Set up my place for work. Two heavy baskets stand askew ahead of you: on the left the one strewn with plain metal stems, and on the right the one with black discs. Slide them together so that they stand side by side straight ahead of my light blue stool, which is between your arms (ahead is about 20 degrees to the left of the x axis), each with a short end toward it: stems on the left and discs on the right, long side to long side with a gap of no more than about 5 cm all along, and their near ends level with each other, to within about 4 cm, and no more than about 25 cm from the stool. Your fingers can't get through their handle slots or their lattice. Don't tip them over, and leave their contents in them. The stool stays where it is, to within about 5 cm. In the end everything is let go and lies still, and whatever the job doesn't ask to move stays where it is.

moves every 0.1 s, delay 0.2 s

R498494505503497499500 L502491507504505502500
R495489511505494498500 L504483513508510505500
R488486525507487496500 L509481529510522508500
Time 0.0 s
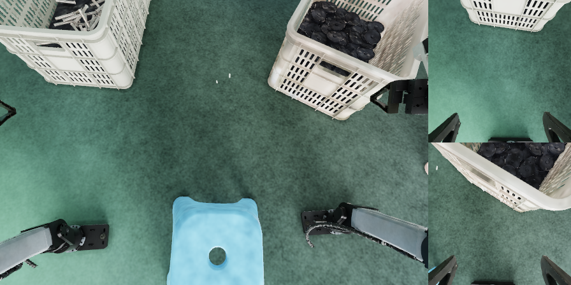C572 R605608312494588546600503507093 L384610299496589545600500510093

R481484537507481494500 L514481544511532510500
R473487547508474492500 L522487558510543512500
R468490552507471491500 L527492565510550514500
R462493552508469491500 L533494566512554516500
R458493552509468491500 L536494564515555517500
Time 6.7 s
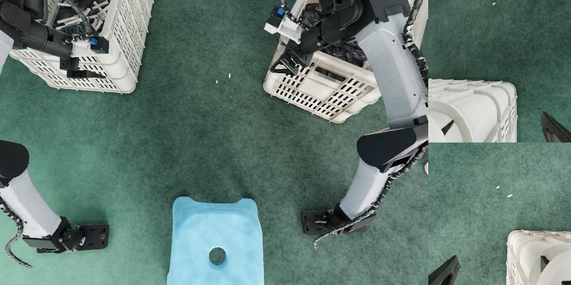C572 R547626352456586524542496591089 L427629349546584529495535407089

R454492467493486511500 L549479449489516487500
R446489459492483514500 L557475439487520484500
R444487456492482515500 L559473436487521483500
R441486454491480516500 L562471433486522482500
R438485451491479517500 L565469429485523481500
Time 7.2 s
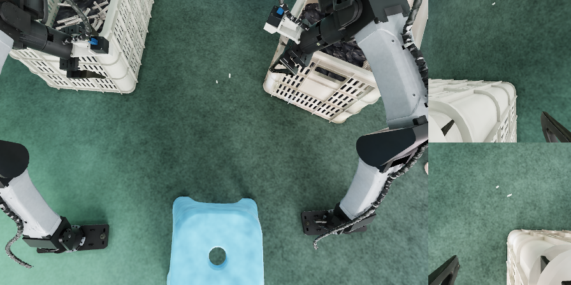C572 R547626352456587524543496590089 L427629349546584529495535406089

R435483448491478518500 L568467425485524480500
R432482444490477519500 L570465421484525479500
R429481441490476520500 L573464417483526478500
R426479438489474521500 L576461414483527477500
R424478435489473522500 L579459410482528475500
R423478431487472522500 L581459405481528475500
R423478427486472522500 L582457402480528475500
R424477424485472523500 L584457398479528475500
R426477422483472523500 L584457395479527476500
R428477419482472523500 L584457393478527476500
R428477415480471523500 L582458392478527476500
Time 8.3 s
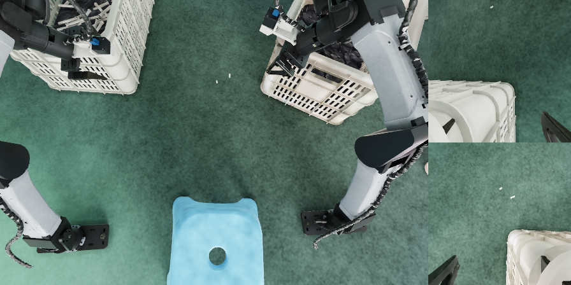C572 R545626351456587523541497591089 L429629347547584527495533406089

R428477411479471524500 L579459393478527476500
R428476407477470524500 L576460394478526477500
R429476405476470524500 L574461395478526477500
R430476402476470524500 L573462395478525477500
R432475400475470524500 L571463394477525478500
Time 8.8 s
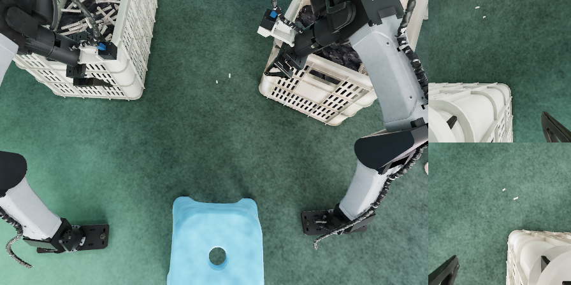C572 R543625349455587521539498592090 L435627340548584523495529404090

R433475399474471523500 L571463393477525478500
R435475397473471523500 L570463393476525478500
R437474396472472522500 L569464392476525479500
R440474395471472522500 L567465392476525479500
R500500500500500500500 L500500500500500500500
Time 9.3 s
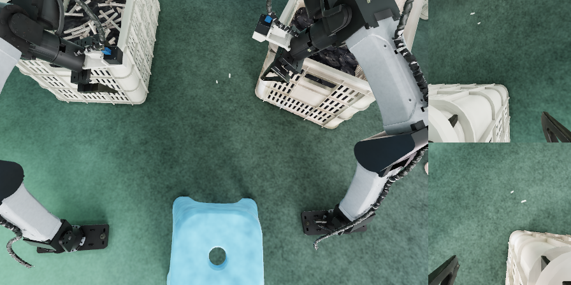C572 R539625345453587518534500594090 L439627335549585520496525403090

R500500500500500500500 L500500500500500500500
R499500503 L502499498
L503499496
L503499496
R498500501 L503499496
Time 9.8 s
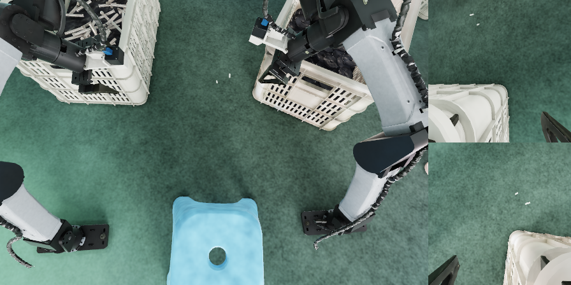C572 R538625343453587516531500595089 L440626335550585520497524403089

R498500501 L503499496
R498500501 L503500496
R498500501 L503500496
R498500501 L503499497
R497504504498508501500 L501504499499500502500
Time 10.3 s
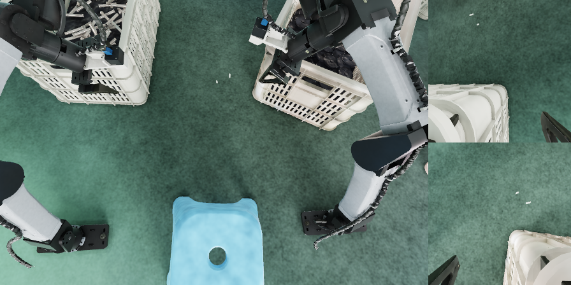C572 R538625343453587515531500595088 L440626335549585520497524403089

R496508507497516500500 L499509501498498504500
R494507503496515500500 L503507496497499504500
R493507498496511500500 L507506491496500502500
R491506491494506500500 L512504484494502500500
R488506485493503501500 L518501477492504497500
R484504475490499502500 L526497465489507494500
R479503464487496504500 L535492453487511491500
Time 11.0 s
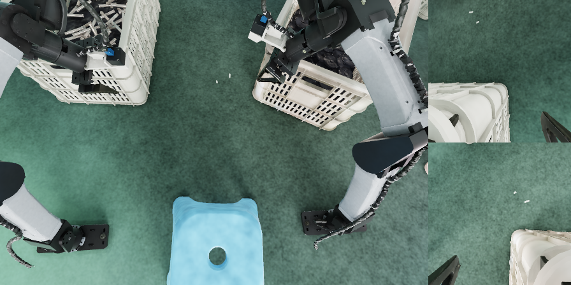C572 R537625344454587517539502592088 L439626335547586520496525403089

R475501455484493505500 L541487442484514489500
R471500445482491506500 L548483432482517486500
R470498442481490507500 L550481428481518485500
R468497438480489507500 L551479425481520484500
R467497434478487508500 L554477421480521484500
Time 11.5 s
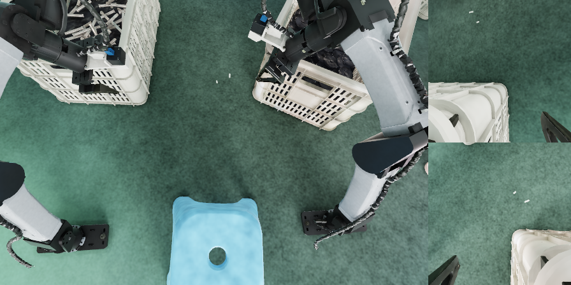C572 R537625344454587518541503591089 L440626335547586520497524403089

R465496429477487509500 L556476417479522483500
R463494424476486509500 L558474413478523482500
R462493420474485510500 L559472409477524481500
R463492416473484510500 L561470406477525480500
R464491411471484510500 L562468403476525479500
R465490406469483510500 L563468401476526478500
R467490402467483510500 L563467398475526478500
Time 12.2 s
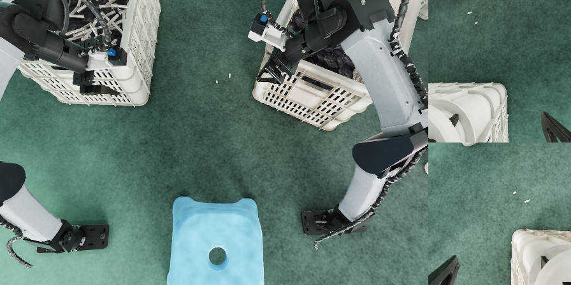C572 R537625344454587518541503591089 L441626333547586519497523403090

R469489397467482510500 L564467396474525478500
R500500500500500500500 L500500500500500500500
L500500500500500500500
R498499497 L503499498
R497500495 L503499497
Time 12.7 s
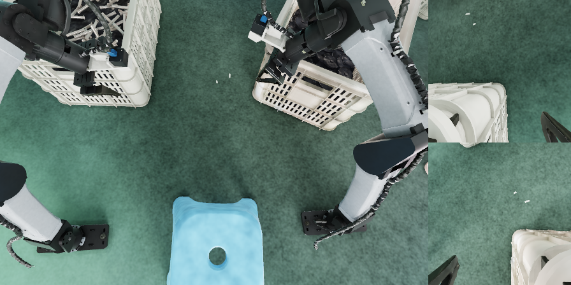C572 R537625343454587518541503591089 L441626333547586518497522402089

R497500495 L503499497
R496504493499500497500 L505504495498500501500
R495509492499501495500 L507509494497498502500
R490508482496499496500 L515505483494501499500
R484506472493496498500 L523501472492505496500
R478504458489492501500 L533494458489510492500
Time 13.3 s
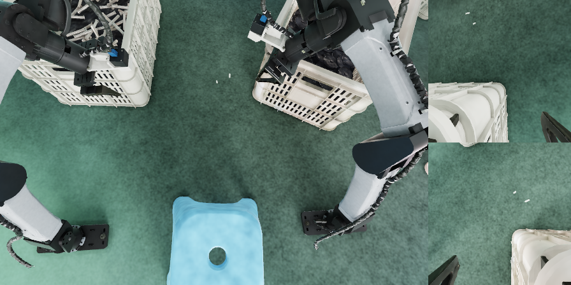C572 R537625343454587518542503591089 L441626333546587518497522403089

R472502444485488504500 L543488443486515489500
R468499434481485505500 L549483432483518486500
R463497424478482507500 L555478421481521483500
R462496421477482508500 L556477418480522482500
R461495418476481508500 L558476416480523482500
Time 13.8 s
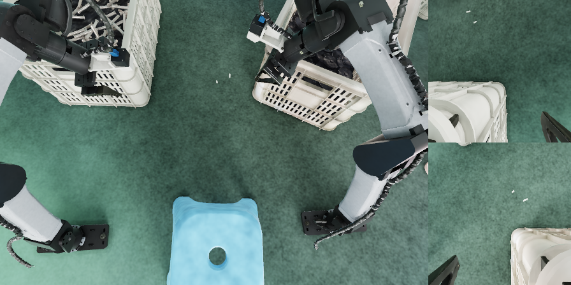C572 R536625344456588520543501590089 L442626333546587519498522402089

R460494415475481509500 L559475413479523481500
R459493412474480509500 L560473411479524481500
R458492408473479510500 L560472409478525480500
R457492405472479510500 L561471407478526479500
R458491402471478510500 L562470405478526478500
R459491398469478510500 L562469403477527477500
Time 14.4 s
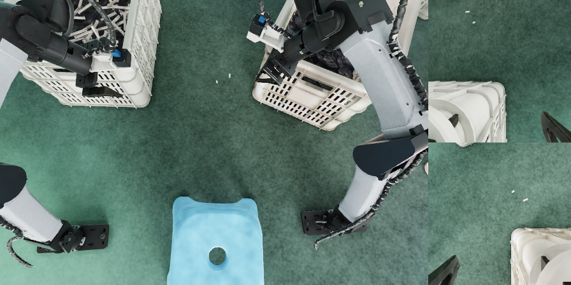C572 R536625343456588520543501590089 L442626332545587518499521402090

R461490395468478510500 L563469402477527478500
R462489393467478510500 L563469400476526478500
R500500500500500500500 L500500500500500500500
R500500500 L500500500500500500500
R497499497 L503499498
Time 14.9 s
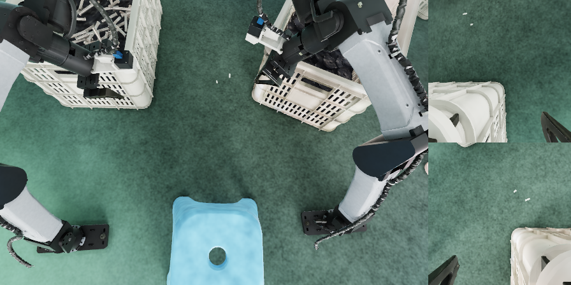C572 R536625342456588519542502591090 L444626330546587517498520402089

R497500495 L503499497
R497500495 L503499497
R500504496498499499500 L502504505496499500500
R503508497498500497500 L501509514493498500500
R500507495498500498500 L504509512494498500500
R496507493497499498500 L507510510496499498500
R491506483494497499500 L517504501499502494500
R487505473491495501500 L527497496500506491500
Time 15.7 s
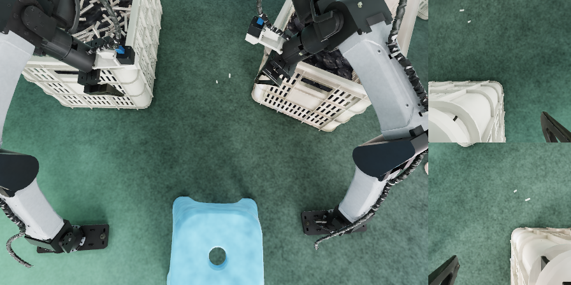C572 R536625342456588519542502591089 L444626332544589513498515401089

R481504460487492502500 L540492490500510486500
R476502447483489504500 L552486485500514482500
R472500438481487505500 L561482479500518479500
R468498428478485507500 L570477474500521476500
R467497423476484507500 L574475472500522474500
R465496418474483508500 L577473469500523473500
R464495413473482508500 L578472467500524472500
R463493408471481509500 L577471465499525471500
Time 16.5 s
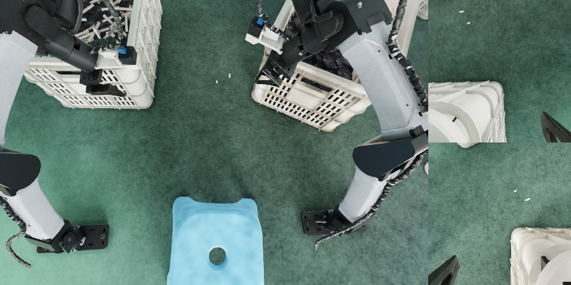C572 R536625342456588519542502591089 L445626332545588512497515401089

R463492403469480509500 L576471465499524472500
R464491397467480509500 L576471465499523472500
R467491393467479509500 L577472468499521473500
R469491388466479508500 L578472470500520473500
R472491385465479508500 L579473472500519474500
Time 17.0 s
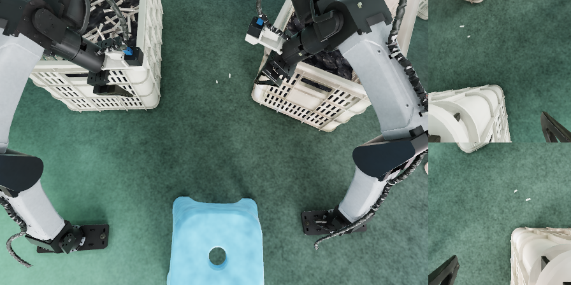C572 R536625342456588518542502591090 L451625331550586511493517402089

R475491383465479508500 L580473473501519474500
R478491384464480508500 L582472475502519474500
R481491385464481508500 L582472476503520475500
R500500500500500500500 L500500500500500500500
R500500500500500500500 L500500500500500500500
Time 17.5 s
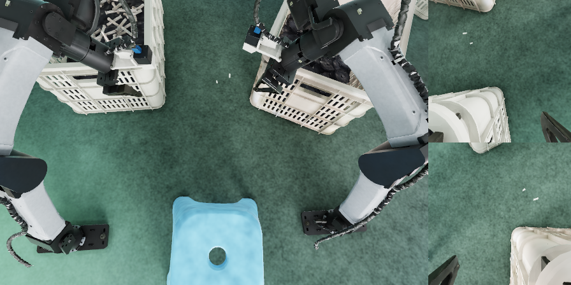C572 R535625336456589515537502593089 L456624331552585512495517402089

R498500498
R499500496
R499500496
R498500496
R511503495499501498500 L482508503500490504500
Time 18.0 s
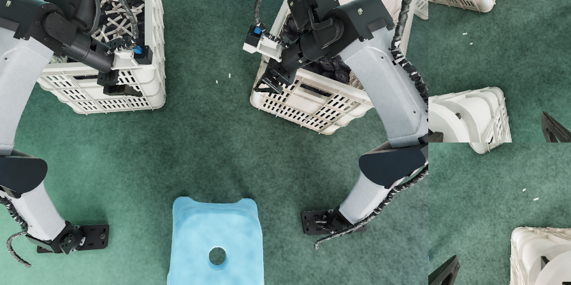C572 R535625336456589515537502593089 L457624331552585512495517402089

R524505495500502496500 L465516506501479508500
R529508492498502497500 L455518504500480508500
R533510488497502496500 L449513503500483507500
R526503485497502496500 L457506497497487506500
R518496483499501496500 L469500492497490505500
R511496476495500496500 L485493483497495503500
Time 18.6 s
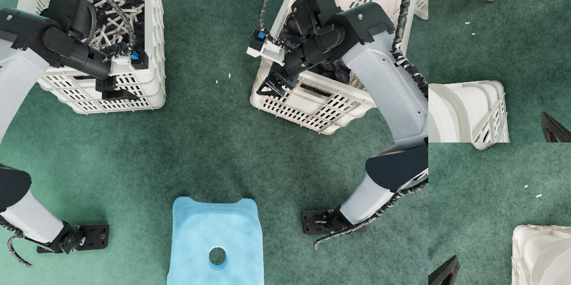C572 R537628335455588514537505593089 L451629331549585517503518402089

R509496469492498497500 L492492475494497502500
R506495454487496499500 L499490461490501500500
R502493439481493500500 L505486446485504498500
R500492428477491501500 L509483434482506496500
R497490416473489502500 L514479423478508494500
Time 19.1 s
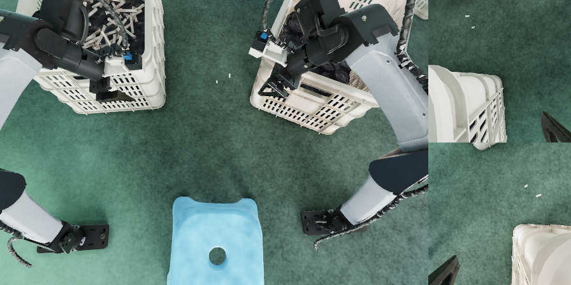C572 R538628335454588514537504593089 L448629331548586518505518402089

R497488411471489502500 L515478418477509494500
R496487406469488502500 L517476413476510493500
R495486400467487503500 L518474408474511492500
R494485397465487503500 L520473403473512492500
R495486394465487503500 L520472399472513491500
R496486393466487503500 L520471397472514491500
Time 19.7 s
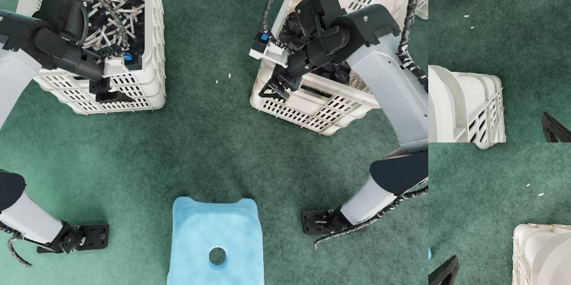C572 R538627333454588512536506593089 L448629330548586517505516401090

R498487391466486503500 L519471396473514490500
R500487391467487503500 L518472395473514490500
R500500500500500500500 L500500500500500500500
R500500500500500500500 L500500500500500500500
L502500503
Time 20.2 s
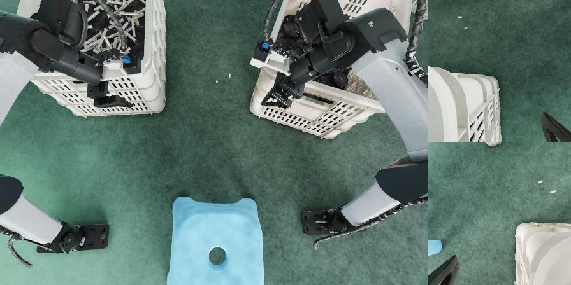C572 R538626326454589507532509594089 L449628325549586514505513401090

R504502497 L501500502
R506502496 L499501502
R506502496 L497502501
R506502496499501497500 L496502502
R506502496499501497500 L496502502
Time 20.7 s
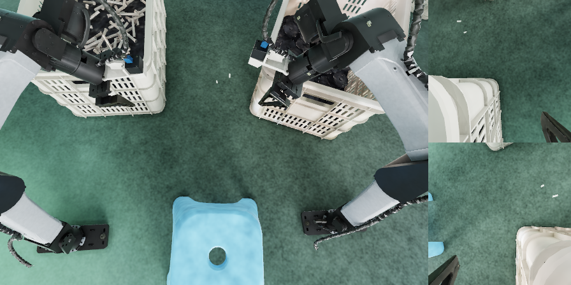C572 R537626326452587506531511595089 L451627325550586512503513401089

R506501496499502498500 L495502503504502502500
R506500495498504500500 L493503503508507503500
R505499486494502500500 L496501494505508502500
R502496478492500501500 L500498483500508500500
R500493464487497502500 L504491468495508498500
R498492450482495502500 L508488454490509496500
R498490439478494503500 L511485442487511495500
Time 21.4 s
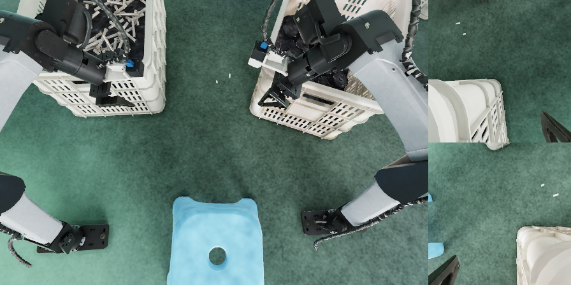C572 R537627326452587506532511594089 L451629326550586513497516401089

R497488428474493503500 L513481431484513494500
R496487424472492503500 L514480427482514493500
R496486419470492504500 L515479423481514493500
R496485415469491504500 L516477419480515492500
R496484410467491504500 L516476415479516492500
R497483407466490504500 L517475411478516492500
R497484406466490504500 L517474406477517491500
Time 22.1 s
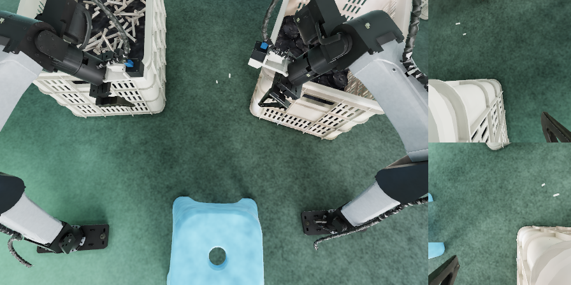C572 R537627325452587505532512594089 L450629326550586513497516401089

R499484405467489504500 L515474403477517491500
R501485405468489504500 L513475400477517492500
R503486405468489504500 L511476400477517492500
R504486407469489504500 L509477402478517492500
R505487409470490503500 L508478404478517493500
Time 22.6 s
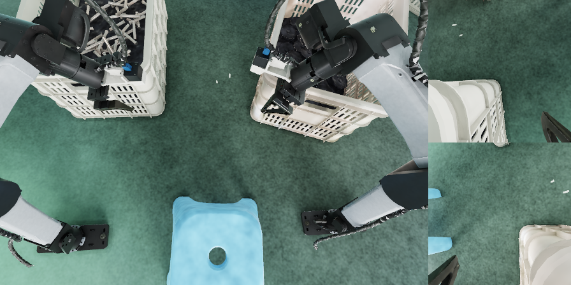C572 R538626320452587501529515594089 L450628322551586511496515401090

R506488410470490503500 L507480405478516493500
R507489411471490502500 L505481406478515494500
R508490412471490502500 L504482406479515494500
R509490413471490502500 L502483406478515495500
R510490413471490501500 L501484407479514496500
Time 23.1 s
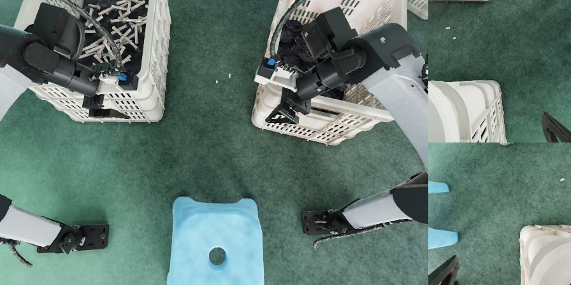C572 R539625313451587499525515596089 L449627316551585509492515401090

R511491414471490501500 L500485407479514496500
R512492414472491500500 L498487408479514497500
R514492414472491500500 L497488408479513498500
R515493414472491500500 L496489409478513498500
R515493415472491499500 L495491410479513499500
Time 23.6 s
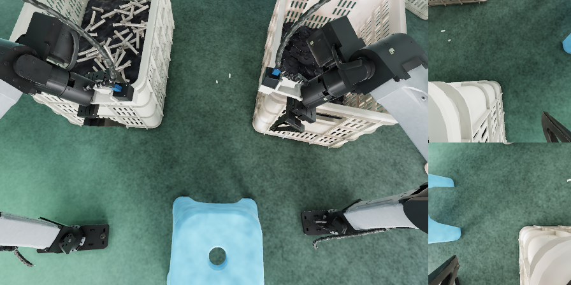C572 R541625308450586498520514597089 L448627311552585508490516402090

R516494416472491499500 L494492410478512500500
R517495417472492498500 L492494411479512501500
R518496417473492498500 L491496410478512502500
R519497417473492498500 L489497410478512503500
R520497417473492497500 L488498410478512504500
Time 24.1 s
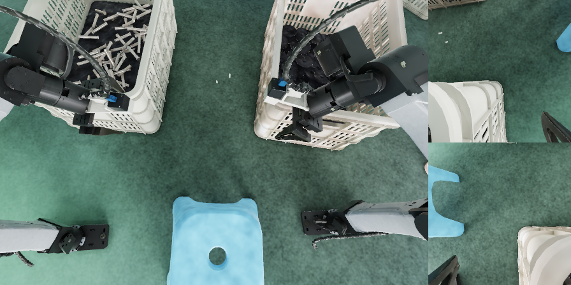C572 R543625303449586498516512598089 L447627306552585509487518402090

R521498418473491497500 L487499410478512504500
R522499419473492496500 L486500409478511503500
R522499419474492496500 L485501409478511503500
R523500419474492496500 L484502409477511504500
R525501420475492495500 L484503410477511504500
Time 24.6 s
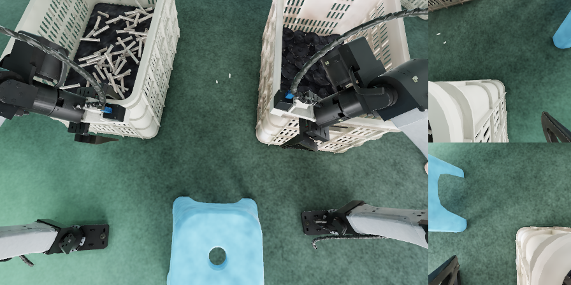C572 R546625297448585498512509599089 L445627301552585511485521403090

R525503421475492494500 L483504411477511504500
R526503422475493493500 L482506411477510504500
R527503423475493493500 L481507410476510505500
R524503431476494493500 L482508418477509505500
R521504439477495493500 L484509426477508505500
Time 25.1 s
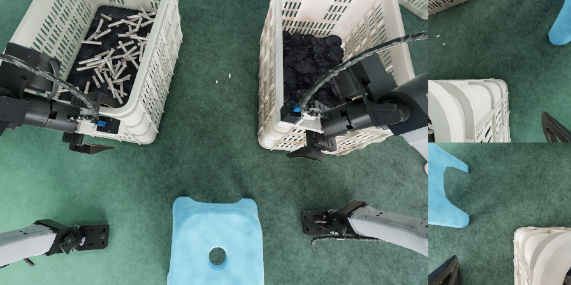C572 R549625292448585499507505600089 L443627296552584513483525405090

R522504484493500494500 L484509474490501507500
R524503527510505495500 L483509519503494509500
R523503525509505495500 L483509517502494509500
R517503521508504495500 L484509515502494508500
R509502512506501496500 L487504511503495506500
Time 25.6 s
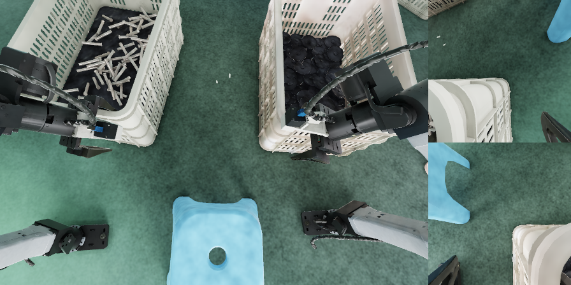C572 R552626292449586501508503600089 L442627296550585514481526405089

R507502508505500497500 L488500509504495504500
R507502507504500497500 L489499509504495503500
R507502507504500497500 L489499509504496503500
R505502505503500497500 L491499508504496503500
R504501504 L494498506503497502500
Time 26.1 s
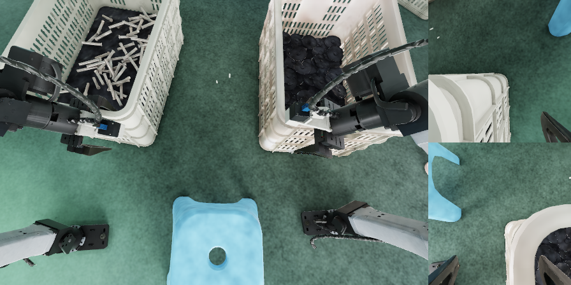C572 R554626295450587505509499600089 L440629297546588513482524405089

R503501502 L498497503503498500500
R502500501 L499497501
L500497500
hold
L500502499
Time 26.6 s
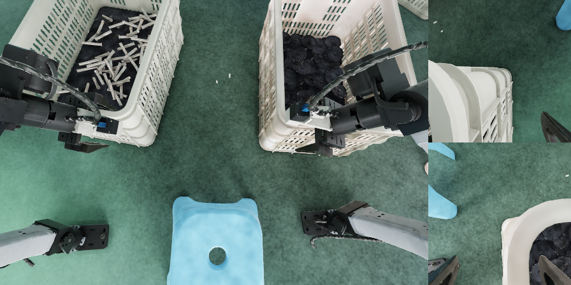C572 R555626296452588507509496600089 L439629299544588518484527405089

L500503499
L500503498
L501503498
L501502499
hold
